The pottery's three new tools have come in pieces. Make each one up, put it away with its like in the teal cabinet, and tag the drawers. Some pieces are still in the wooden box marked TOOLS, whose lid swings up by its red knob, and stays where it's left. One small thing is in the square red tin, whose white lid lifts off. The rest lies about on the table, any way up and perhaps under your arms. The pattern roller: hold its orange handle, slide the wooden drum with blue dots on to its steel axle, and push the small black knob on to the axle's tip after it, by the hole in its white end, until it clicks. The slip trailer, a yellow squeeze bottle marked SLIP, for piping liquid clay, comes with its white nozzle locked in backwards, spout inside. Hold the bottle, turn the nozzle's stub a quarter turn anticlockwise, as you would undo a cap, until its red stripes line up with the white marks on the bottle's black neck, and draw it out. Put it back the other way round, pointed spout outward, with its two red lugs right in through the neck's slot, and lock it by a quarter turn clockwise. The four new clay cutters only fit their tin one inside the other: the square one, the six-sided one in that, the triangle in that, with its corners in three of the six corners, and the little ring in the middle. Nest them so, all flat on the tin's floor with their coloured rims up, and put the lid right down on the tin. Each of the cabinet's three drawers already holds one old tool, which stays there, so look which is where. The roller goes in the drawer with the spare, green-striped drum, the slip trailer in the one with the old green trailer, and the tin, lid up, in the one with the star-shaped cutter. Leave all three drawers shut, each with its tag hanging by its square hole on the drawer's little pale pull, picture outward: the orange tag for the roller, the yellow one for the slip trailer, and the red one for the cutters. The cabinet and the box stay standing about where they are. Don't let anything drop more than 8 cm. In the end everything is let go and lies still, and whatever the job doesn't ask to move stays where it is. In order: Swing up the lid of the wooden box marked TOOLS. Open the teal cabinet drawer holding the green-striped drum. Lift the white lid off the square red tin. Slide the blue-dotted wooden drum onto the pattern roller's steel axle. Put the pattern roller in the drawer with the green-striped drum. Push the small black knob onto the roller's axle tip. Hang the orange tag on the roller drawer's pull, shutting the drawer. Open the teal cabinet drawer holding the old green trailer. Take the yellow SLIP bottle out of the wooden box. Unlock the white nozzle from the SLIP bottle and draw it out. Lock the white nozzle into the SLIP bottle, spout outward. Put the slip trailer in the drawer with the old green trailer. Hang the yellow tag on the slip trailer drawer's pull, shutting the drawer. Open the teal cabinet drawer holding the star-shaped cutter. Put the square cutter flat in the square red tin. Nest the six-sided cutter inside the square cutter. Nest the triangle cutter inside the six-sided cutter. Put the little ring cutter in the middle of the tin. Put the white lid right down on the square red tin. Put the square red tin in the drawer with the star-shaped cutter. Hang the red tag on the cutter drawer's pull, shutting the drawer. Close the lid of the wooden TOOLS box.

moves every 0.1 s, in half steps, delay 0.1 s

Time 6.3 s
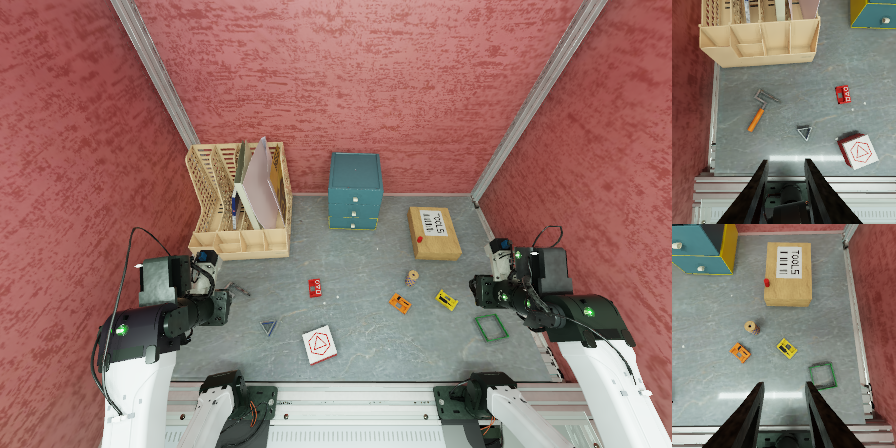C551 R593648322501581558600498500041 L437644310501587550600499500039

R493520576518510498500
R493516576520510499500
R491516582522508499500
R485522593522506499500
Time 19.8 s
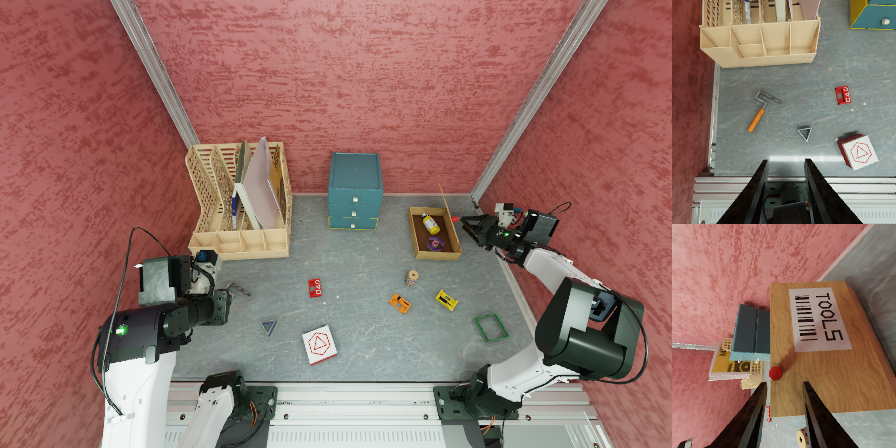C551 R603657377449539576554584493035 L437644310501586550600499500039

R486474429492506459500
R485484441490506452500
R482498457486506446500
R484496469486506444500
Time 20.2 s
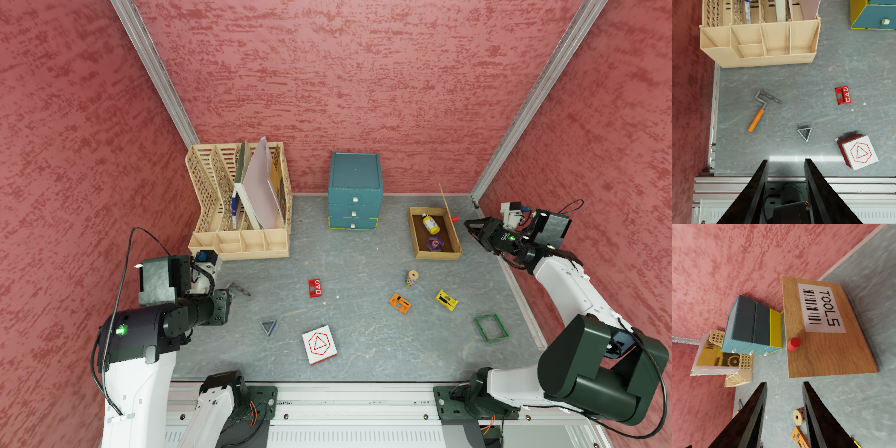C551 R601651368458548577568573492035 L437644310501586550600499500039

R490490479490506441500
R497488486492506440500
R498488489493504438464
R499488491495504438464
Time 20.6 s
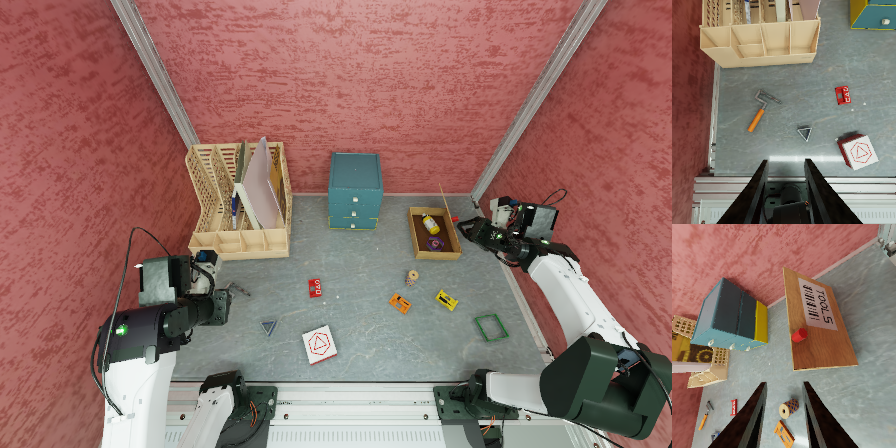C551 R597650367469559575583555490035 L437644310501586550600499500039

R501488498495504438486
R502488505497504439500
R500492523499502440500
R498504540499502440500
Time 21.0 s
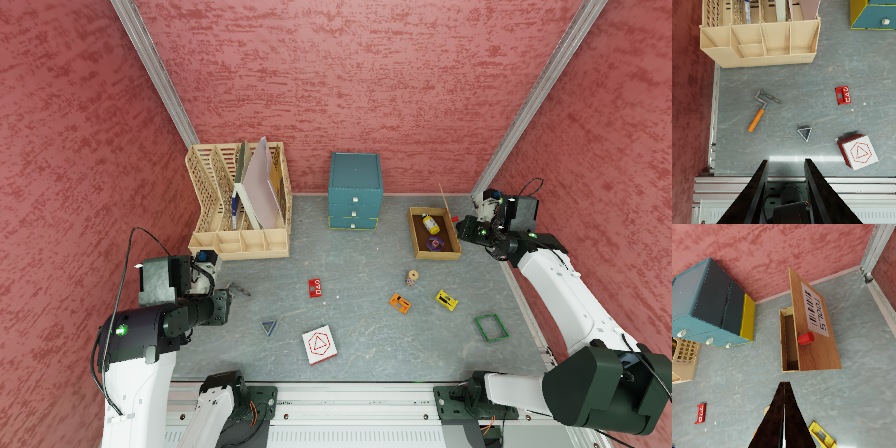C551 R593648368486567573596528492000 L437644310501586550600499500039

R497526554498502448500
R496536563499502455500
R504522553503502467500
R504520546508502477500
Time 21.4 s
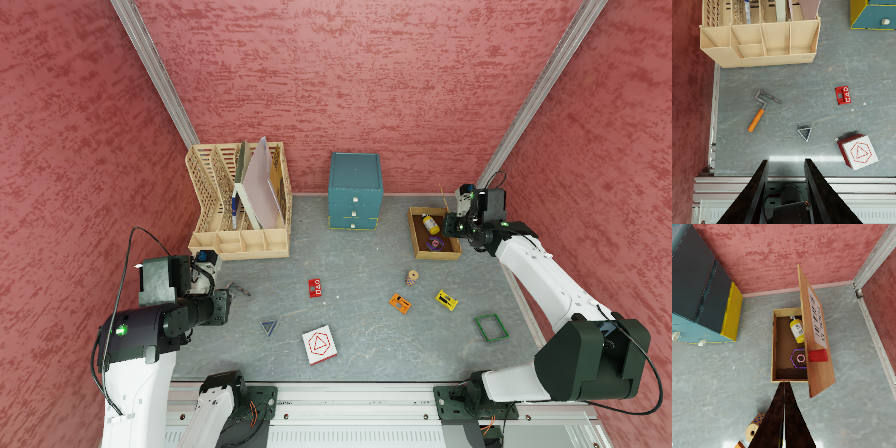C551 R590653375498571571600508495000 L437644310501586550600499500039

R502520541511502487500
R500540534508500490500
R498568523500498494500
R518560504494498493500
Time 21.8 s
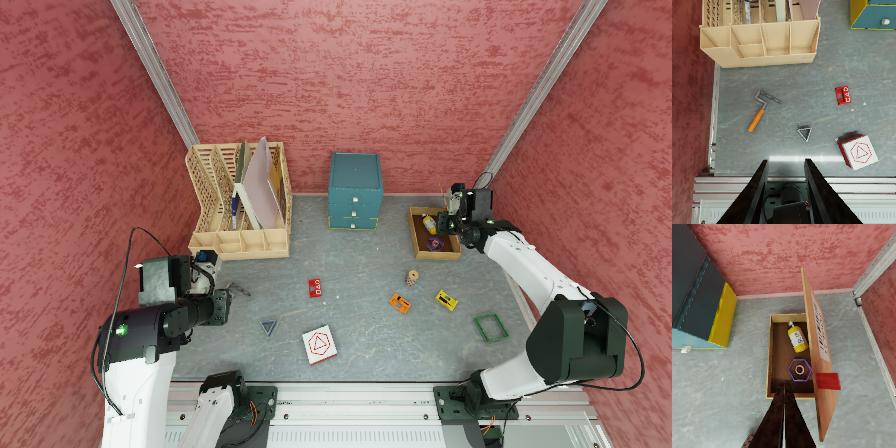C551 R589660382502569572600501496000 L437644310501586550600499500039

R536534494491496495500
R553492494498496495500
R565474492
R565464492
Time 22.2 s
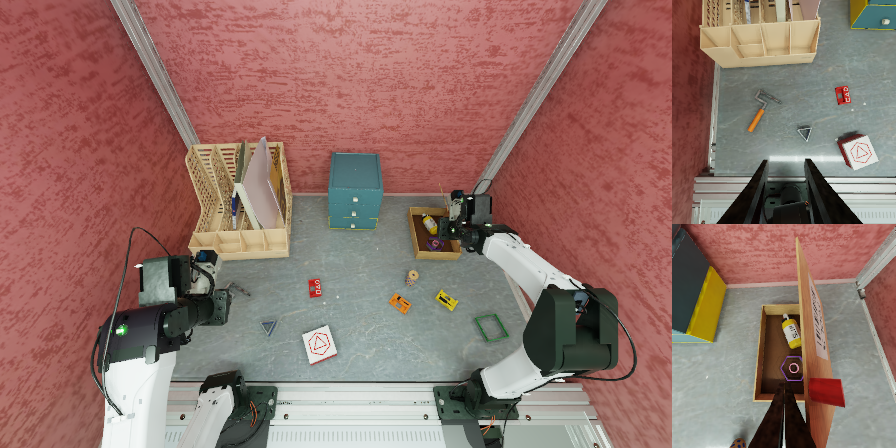C551 R594666382502572570600500498000 L437644310501586550600499500039

R569460491
R574462489
R574466491501498496500
R571476492501496496500
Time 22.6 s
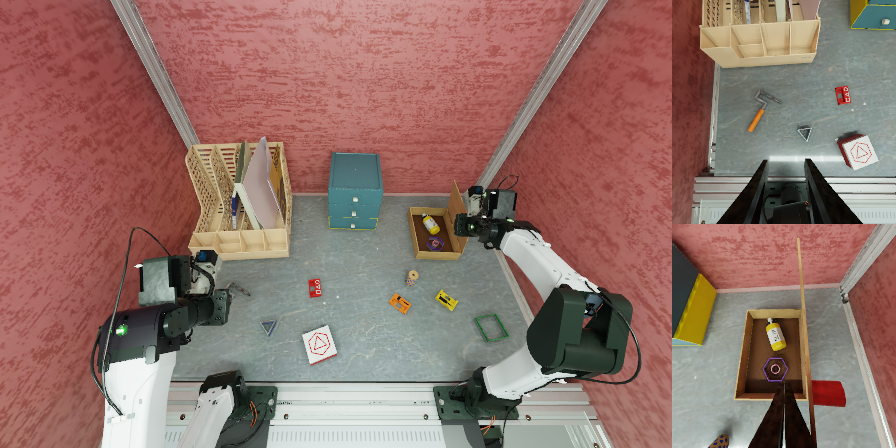C551 R606661382502572570600500497000 L437644310501586550600499500039

R570482494501496496500
R572492495499498496500
R573500497499502496500
R548506496
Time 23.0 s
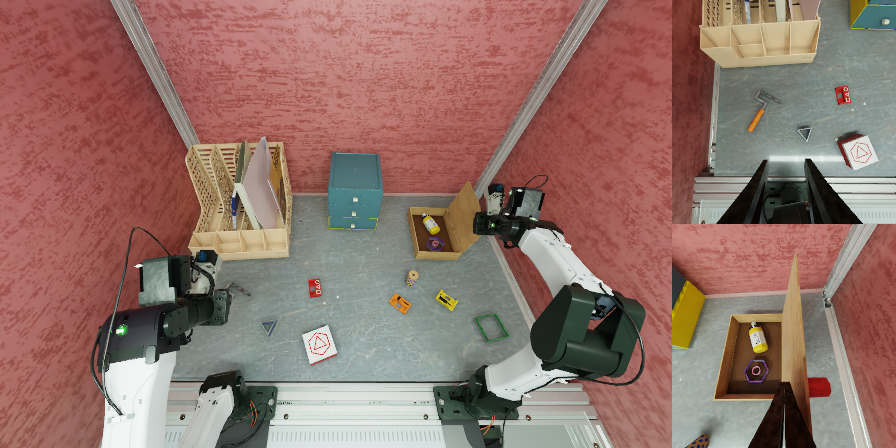C551 R619658381504570571600500496000 L437644310501586550600499500039

R525504496
R504498499
R484494492
R467494486500500500500
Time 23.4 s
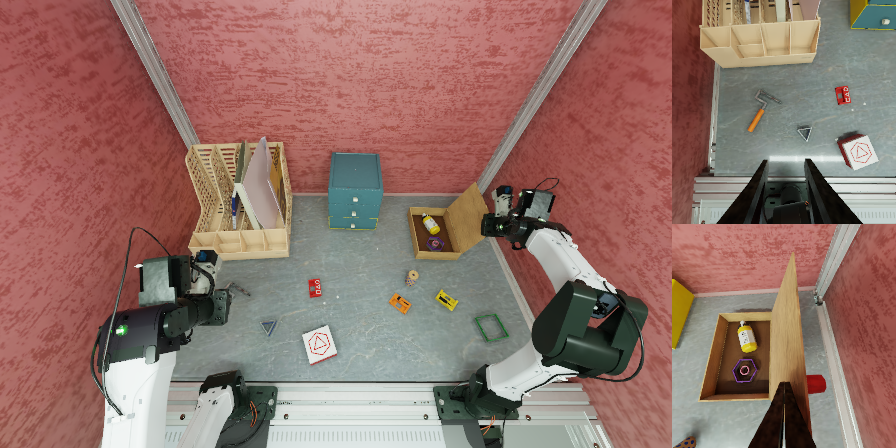C551 R624660381505571571600499494000 L437644310501586550600499500039

R460494481
R458494476
R470486478
R479484482503506497500
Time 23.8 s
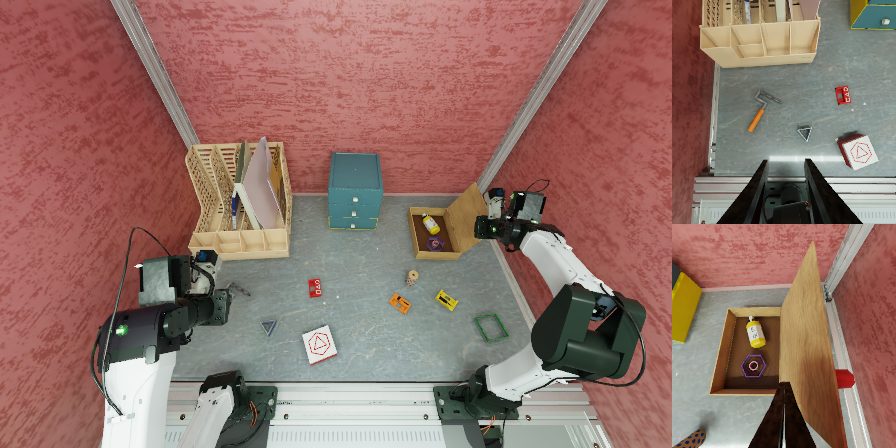C551 R618661379502572570600500497000 L437644310501586550600499500039

R485484484503506497500
R484486486503504497500
R485488484
R482488485
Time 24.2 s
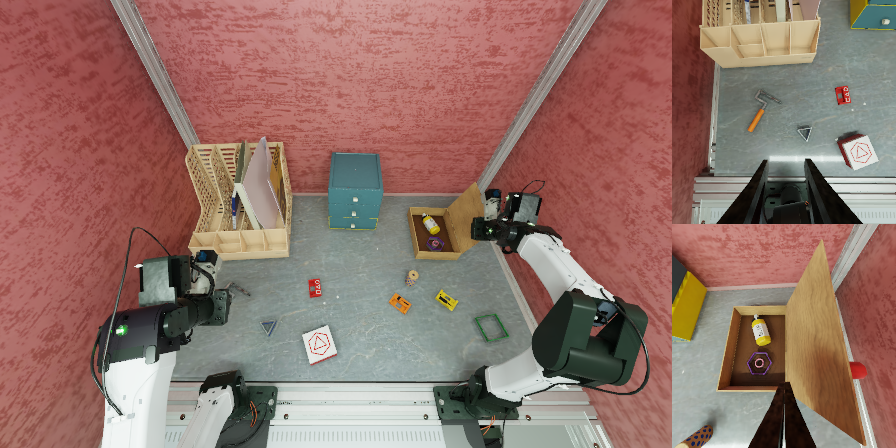C551 R615661378502572570600500497000 L437644310501586550600499500039

R486488486
R491486488503504497500
R497486490503504497500
R501486492503504497500
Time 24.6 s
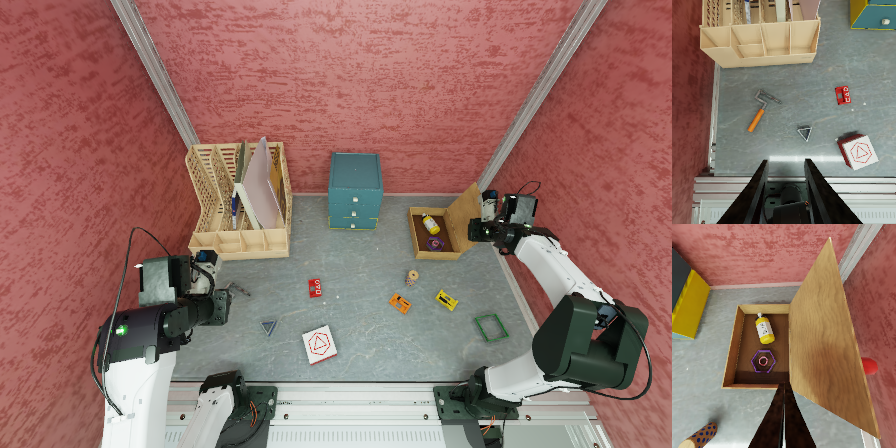C551 R613661377502572570600500498000 L437644310501586550600499500039

R501486492503504497500
R499488491503504497500
R498488493
R499494496
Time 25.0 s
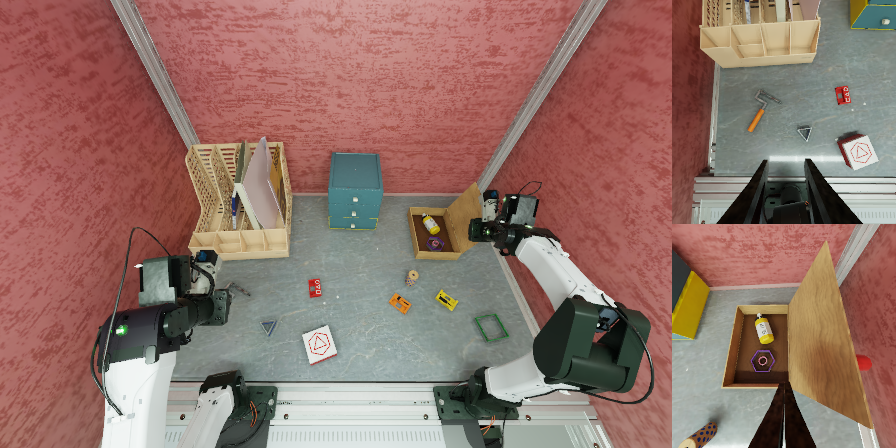C551 R613660376503571570600499497000 L437644310501586550600499500039

hold
hold
hold
hold
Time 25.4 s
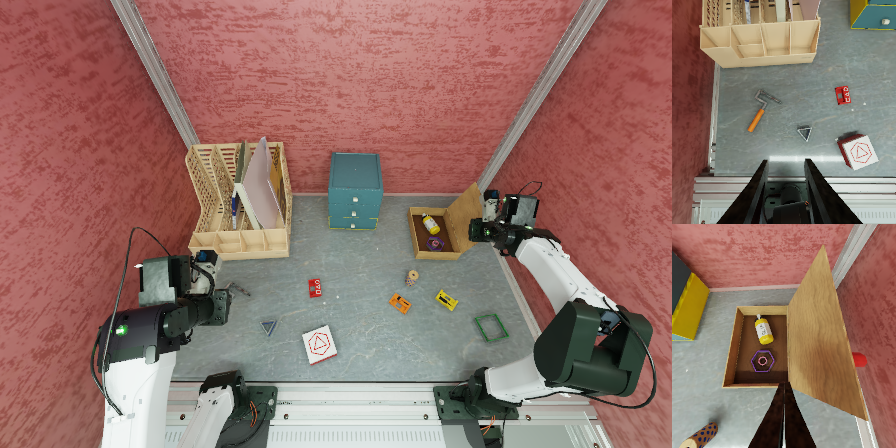C551 R613659376504571571600499496000 L437644310501586550600499500039

hold
R479500516511506493538
R459498530523510485538
R434504534525508484524
R430498534529508485500
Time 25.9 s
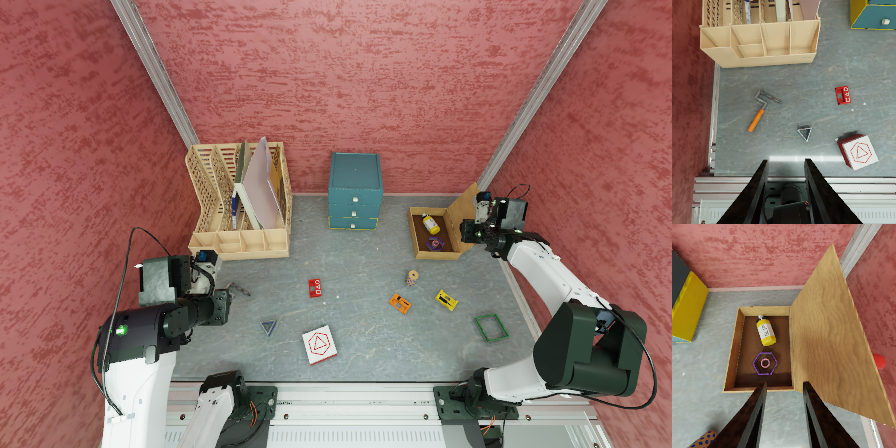C551 R609661376507569572600496495036 L437644310501586550600499500039

R439494533530510488500
R440496529529510489500
R438498529529510491500
R437504528526508493500
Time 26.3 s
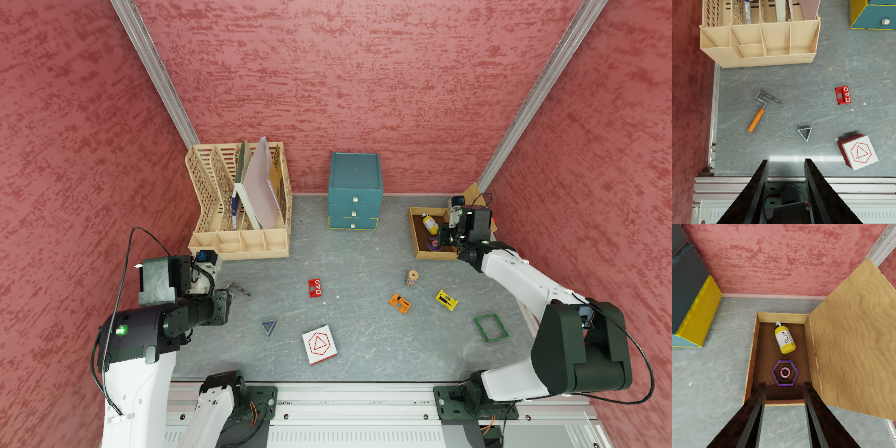C551 R595665380510561579599490495037 L437644310501586550600499500039

R461506524518508496500
R459518523516508497500
R454524521518508498500
R433532520518506496500
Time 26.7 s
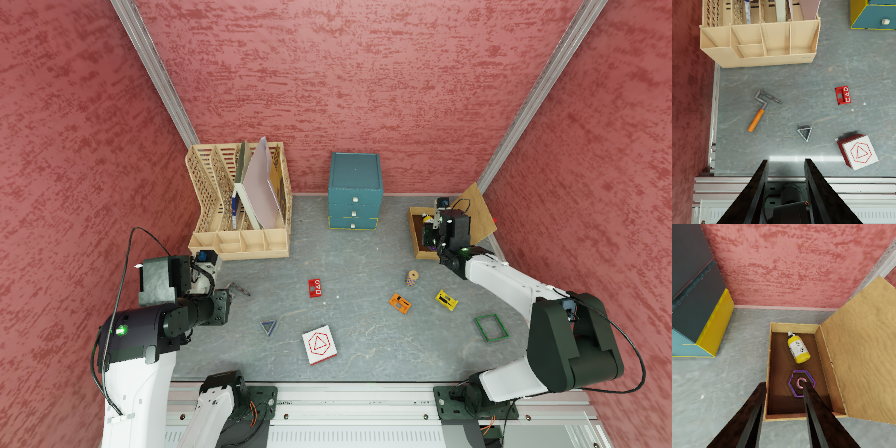C551 R583665382512551585599488494037 L437644310501586550600499500039

R448528515513504498500
R453522519515506499500
R452520521519508501500
R437530520519508501500
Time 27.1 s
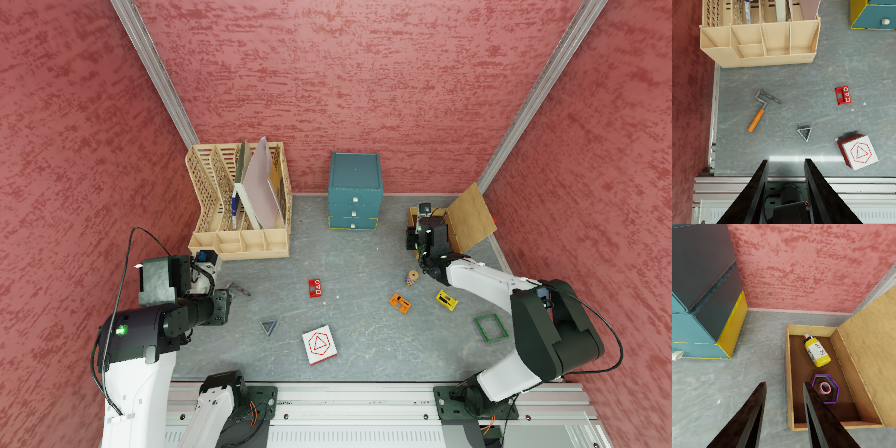C551 R572669384511545589599487494037 L437644310501586550600499500039

R448530513513504500500
R452526514515506501500
R451524516518508502500
R438532518518506502500
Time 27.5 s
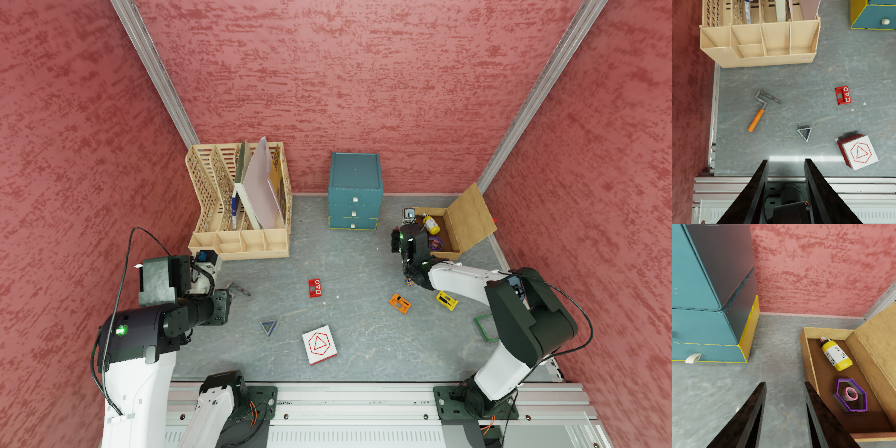C551 R562673385511539592599488494037 L437644310501586550600499500039

R448526515514504503500
R448516519516504504500
R444508526521506508500
R428516527523506508500
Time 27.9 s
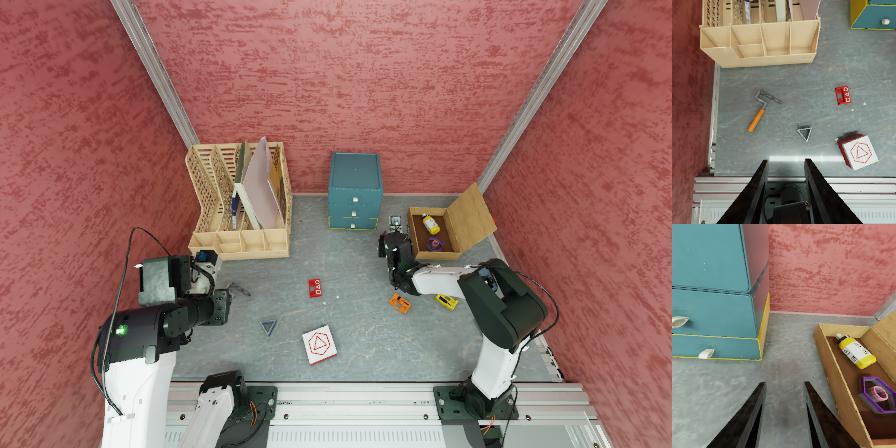C551 R552680386510534593599488494037 L437644310501586550600499500039

R441518517517504506500
R445520516515504506500
R445516522518506509500
R431524526519506511500
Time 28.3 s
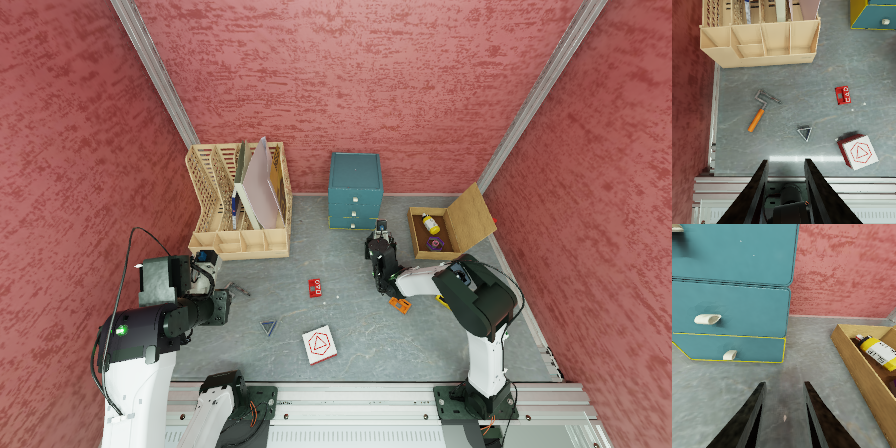C551 R542683387508528596599491494037 L437644310501586550600499500039

R445524516512504507500
R446530512511502506500
R453526519511504506500
R447532521509502505500
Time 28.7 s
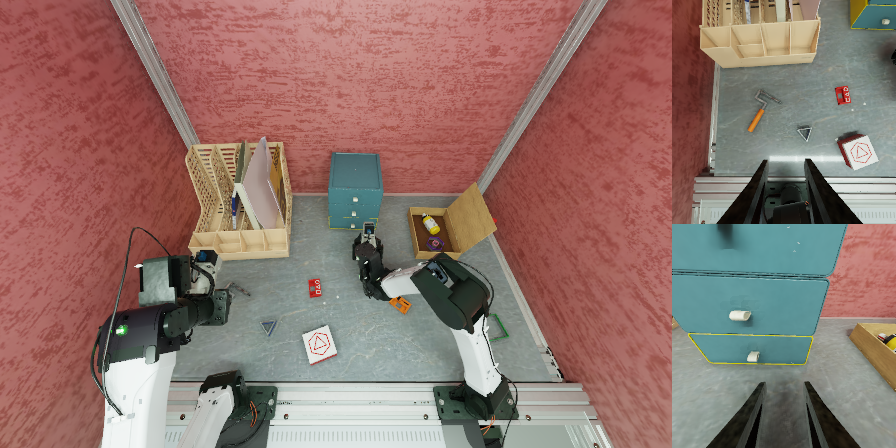C551 R531687389507522597600495494037 L437644310501586550600499500039

R448538513505500504500
R462532510
R476524519
R487520525504504501500
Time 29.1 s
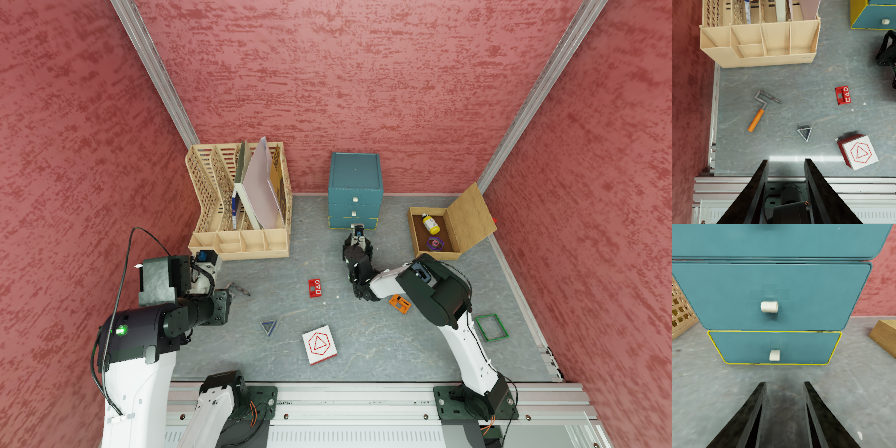C551 R523691391505519598600497496037 L437644310501586550600499500039

R492520527
R497524526
R499524525
R497524525
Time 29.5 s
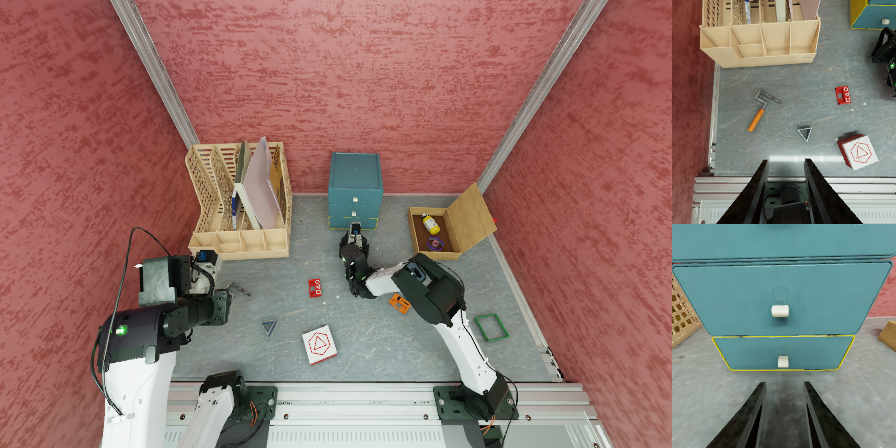C551 R521691394505517598600500495037 L437644310501586550600499500039

R498526523499502497500
R501530522
R505534517496500494500
R506530513496500494500
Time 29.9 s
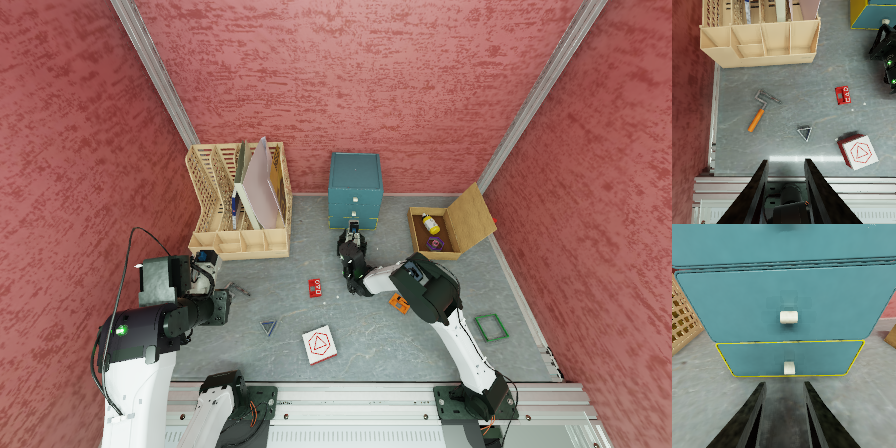C551 R519690396504516599600501495037 L437644310501586550600499500039

R505528510496500494500
R503528510496500494500
R503528510496500494500
R503528510496500494500
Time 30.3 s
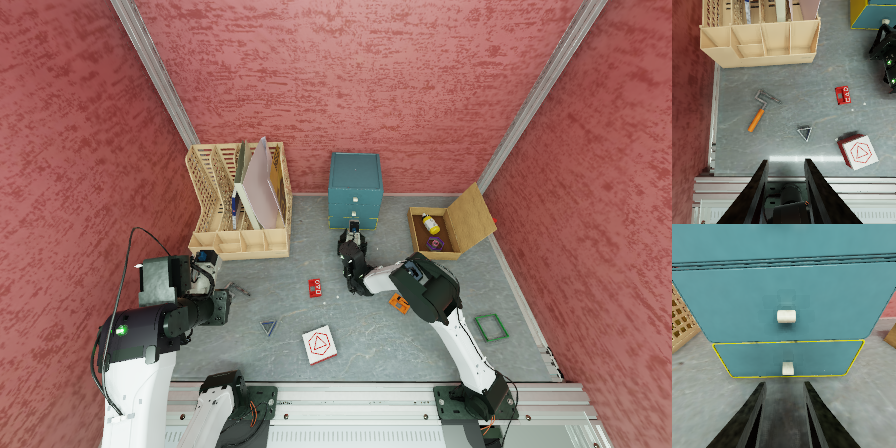C551 R519691396505516599600501495037 L437644310501586550600499500039

R504524506495500496500
R503516503
R499506502
hold
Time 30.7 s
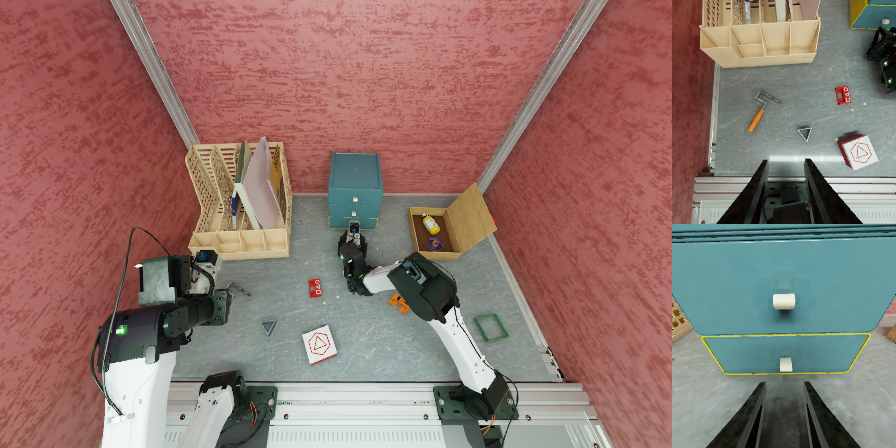C551 R520694397505517598600500495037 L437644310501586550600499500039

hold
R500504500
hold
hold
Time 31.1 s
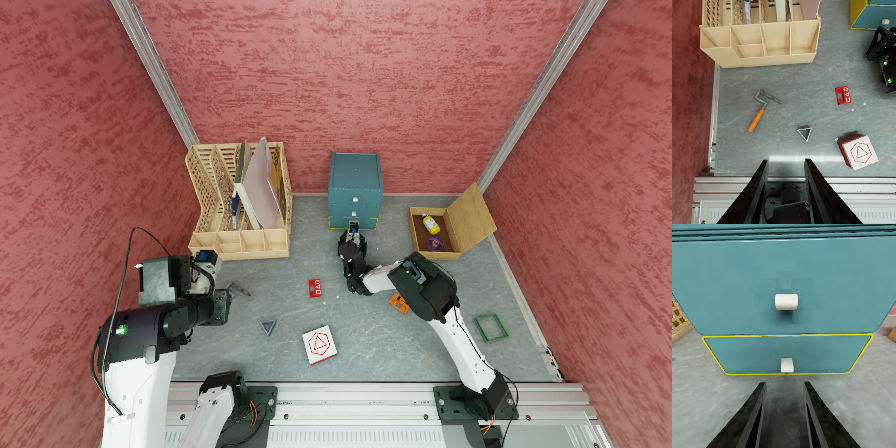C551 R520694397505518598600499495037 L437644310501586550600499500039

hold
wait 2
R502500511
R503498522
R505498527
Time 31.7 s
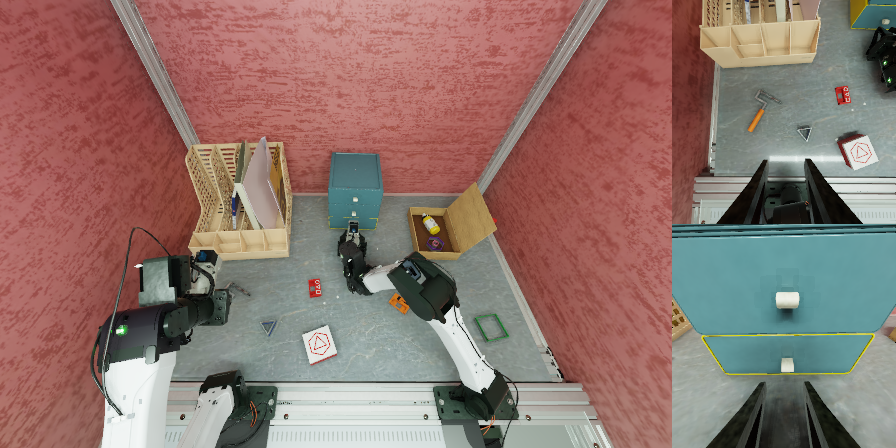C551 R520694398505518598600499495037 L437644310501586550600499500039

R506500525
R504500518
R501502515
R501500515
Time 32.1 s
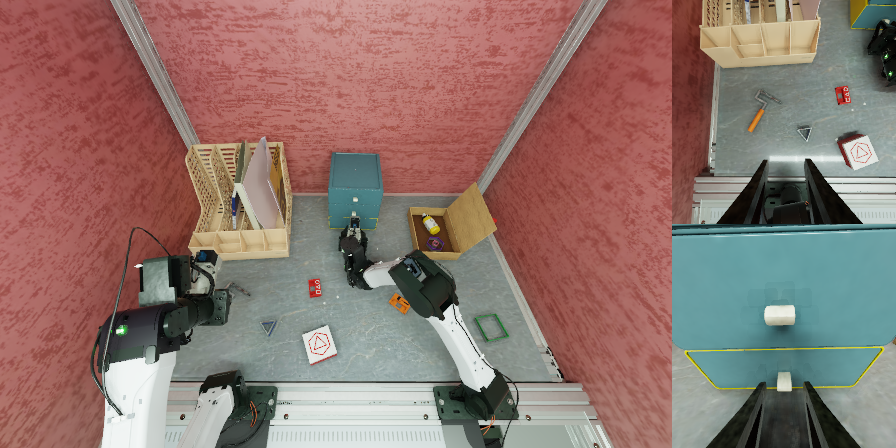C551 R521693402506517598600500494037 L437644310501586550600499500039

R500500517
R502500513
R502502507
hold
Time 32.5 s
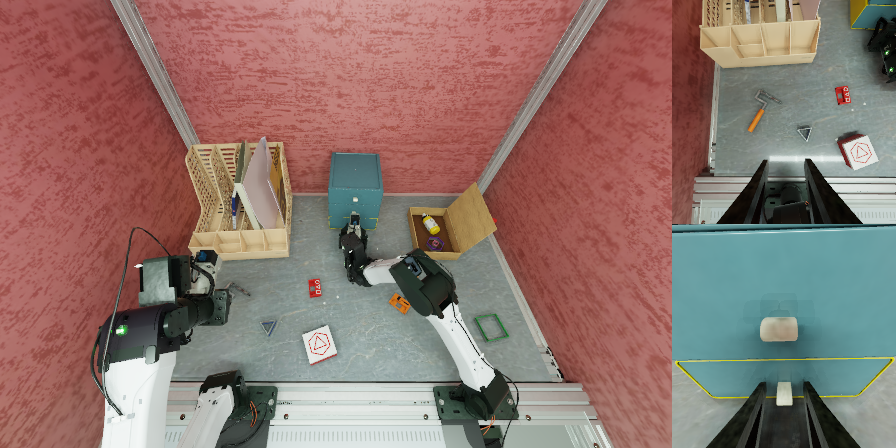C551 R521693405505517598600500495037 L437644310501586550600499500039

R498504499501500498494
R498502499501500498494
R498502499500502500488
R500496500502502501488
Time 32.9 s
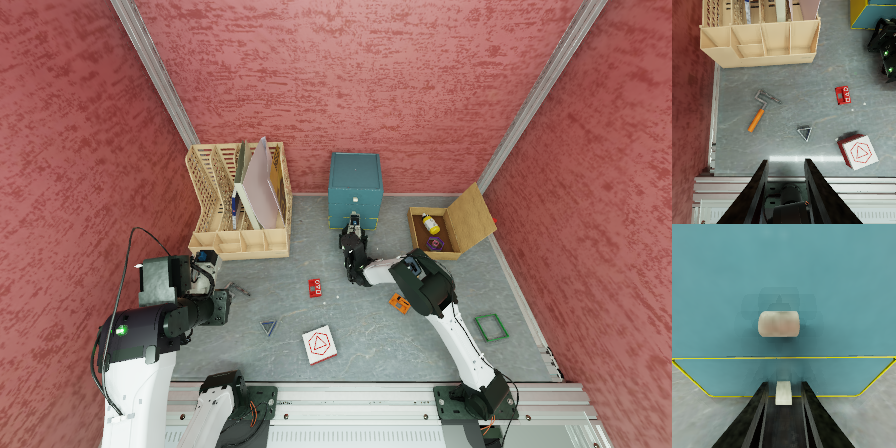C551 R521694405505518598600499495030 L437644310501586550600499500039

R500496500502502501488
R502496501500502500488
R502498501500502500489
R502498501500502500492
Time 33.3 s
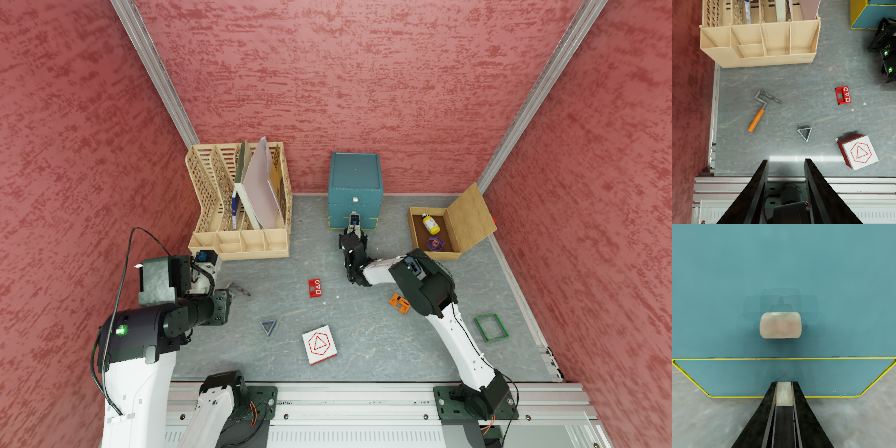C551 R521694405505518598600499495014 L437644310501586550600499500039

R502498501500502500495
R502498501500502500495
R502498501500502500504
hold
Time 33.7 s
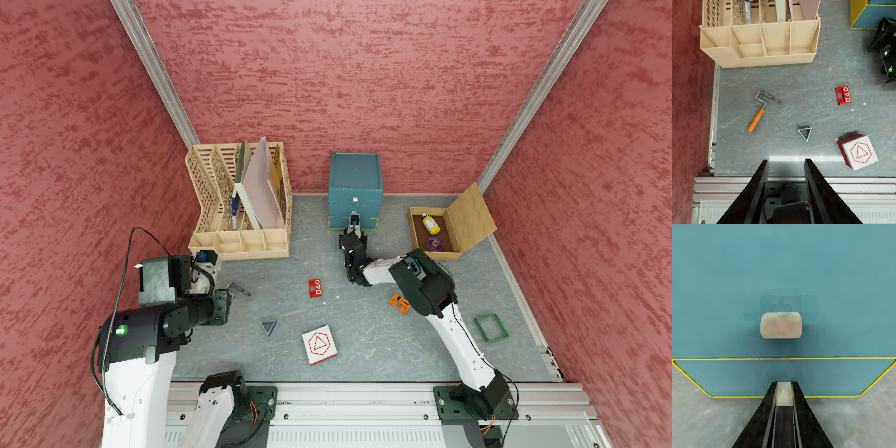C551 R521694405505518598600499495014 L437644310501586550600499500039

R504498499
R504498499
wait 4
R503492469503504503500
R505486440507506505500
R510488444507508505500
R510488433504508506500
R509488429504506506500
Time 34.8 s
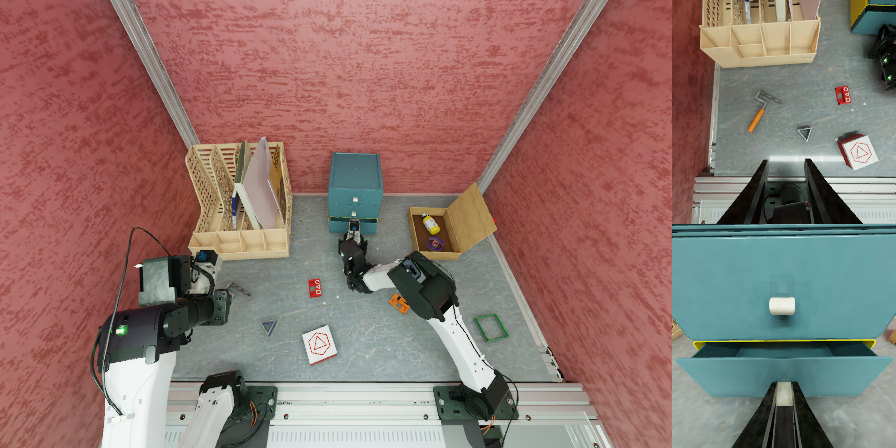C551 R520694399506517598600499494014 L437644310501586550600499500039

R510490425502506505500
R510490421502506505500
R511492419502506505500
R511492423501506504500
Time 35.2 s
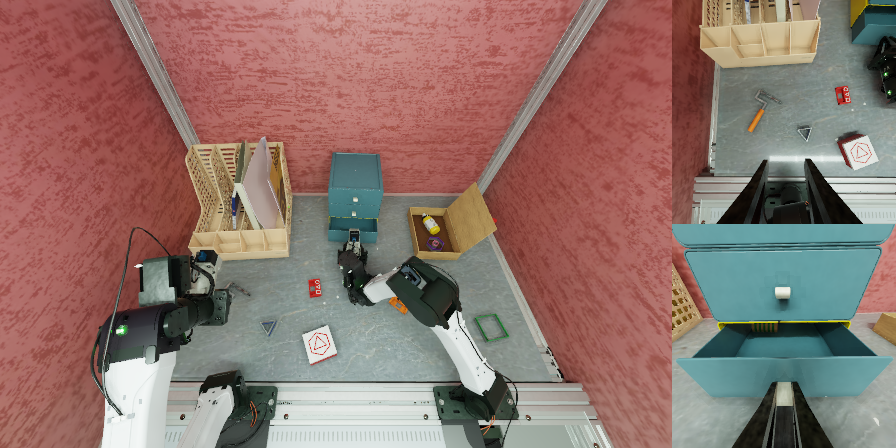C551 R520694387506516598600499494014 L437644310501586550600499500039

R510494425501506504500
R511496429
R510496431499504502500
R510498444
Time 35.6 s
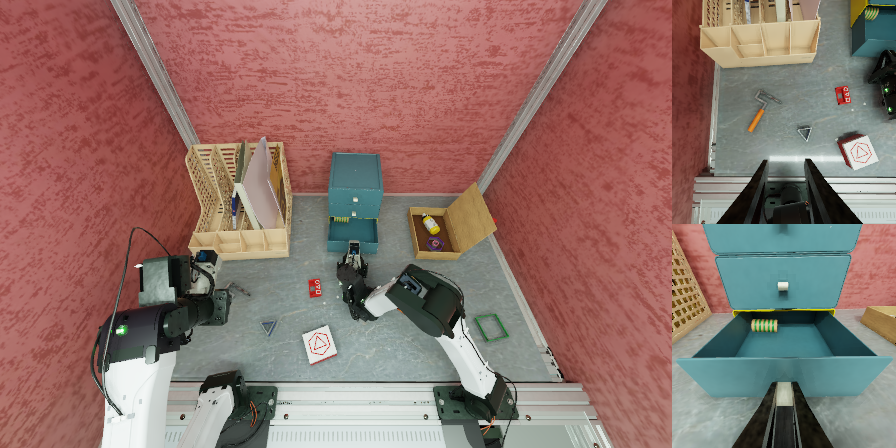C551 R519694376507516598600499494014 L437644310501586550600499500039

R510498455
R508498460
R509498463499502502500
R509500465
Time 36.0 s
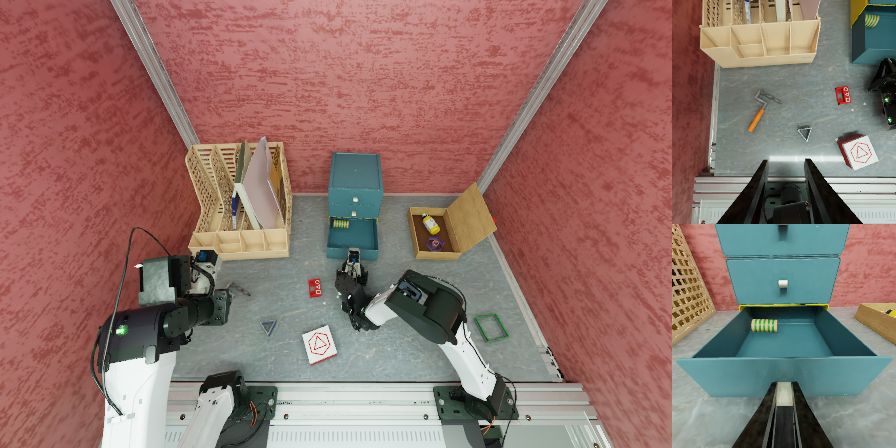C551 R519694369507516598600499493014 L437644310501586550600499500039

R509500469497500501500
R508500473
R508500473
R508500473498498499500
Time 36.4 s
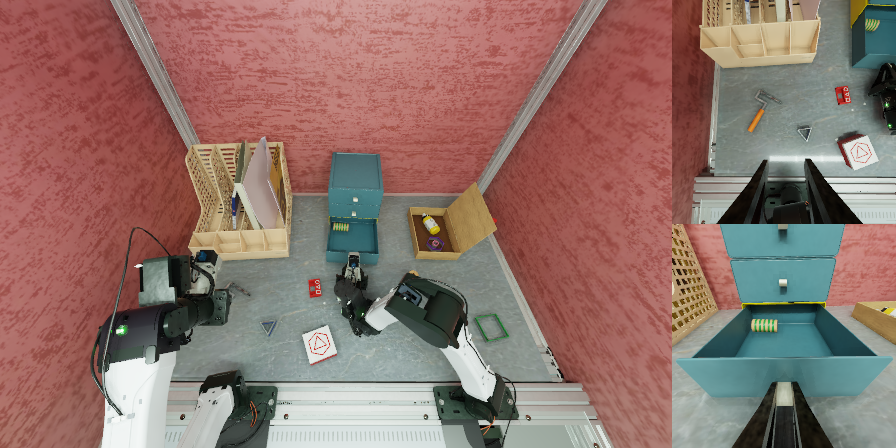C551 R519694366507516598600499493014 L437644310501586550600499500039

R506502477
R506500483
R507500488
R507500488
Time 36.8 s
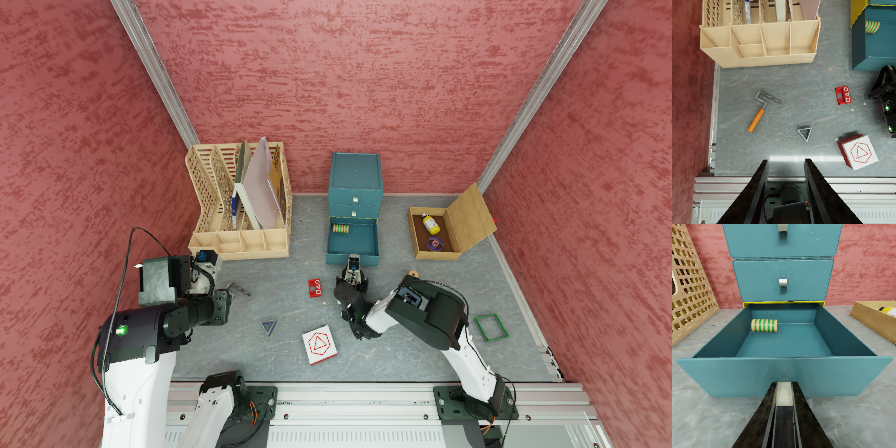C551 R519694364507516598600499493014 L437644310501586550600499500039

R507500488
R506500489
R505500491
R503500497
hold
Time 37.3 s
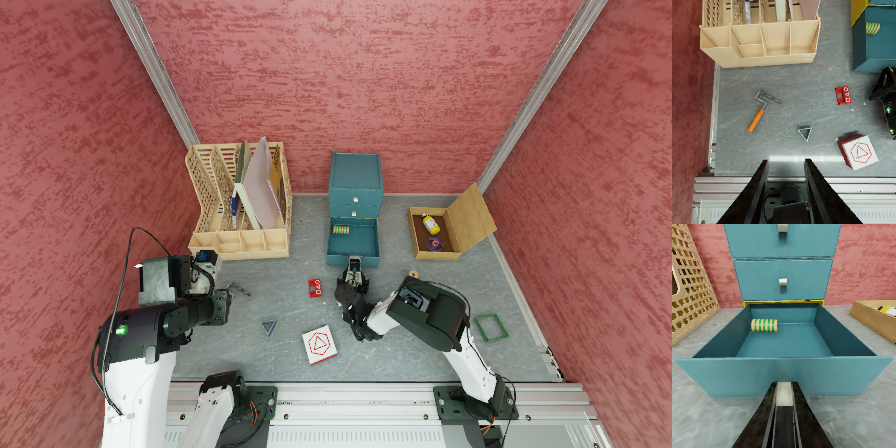C551 R519694362506516598600499494014 L437644310501586550600499500039

hold
hold
R502502501498500499521
R502502501498500499521
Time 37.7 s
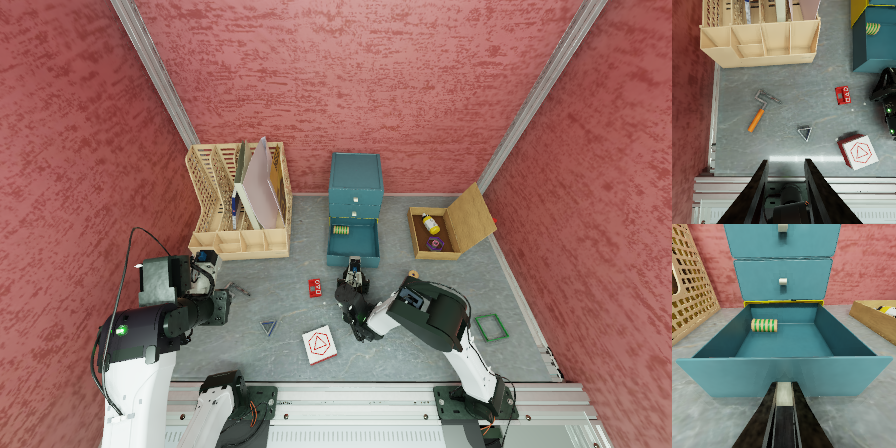C551 R519694362506517598600498494017 L437644310501586550600499500039

R497498501499500502513
R492492504
R492488504502498505500
R492488504504498506500
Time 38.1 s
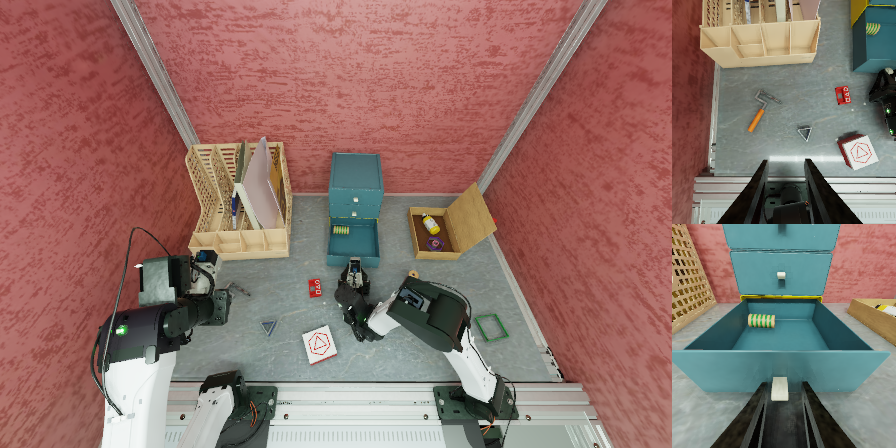C551 R520695362507519598600496493034 L437644310501586550600499500039

R492490504
R492492504
R497500473500500500500 L517512494493490489540
R504508444497502497500 L537522486488480481540
